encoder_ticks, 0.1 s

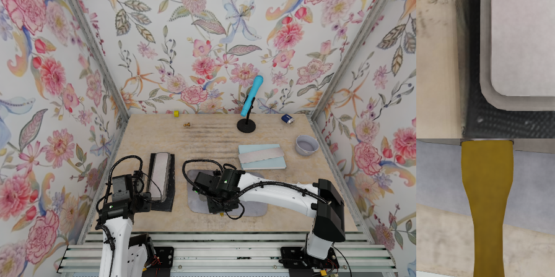R joints 68 105 88 -68 6 58, 152 27 120, 14 4 -99, 17 -98 -2, 17. L joints 14 40 32 -53 6 11, 185 331 105, 50 2 -87, 3 -100 0, 39. Camera -124 67 863, 64 1 -77, 0 -100 -1
2825,3243,3049,1279,2118,2707,17,2211,2504,2414,1444,2118,2169,39

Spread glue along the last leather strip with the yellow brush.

2846,3371,3221,1175,2062,2726,12,2211,2504,2414,1444,2118,2169,38
